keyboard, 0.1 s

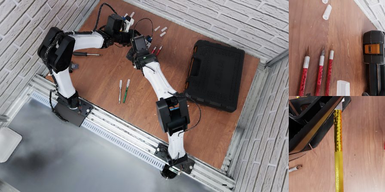R -61 787 435, -32 77 55, 78 55 -31, 7. L -25 803 542, 81 53 24, 57 -80 -19, 49. Camera 908, 0 97 26, 100 0 0

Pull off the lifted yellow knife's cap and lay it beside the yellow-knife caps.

R> x7 L> r3 w2
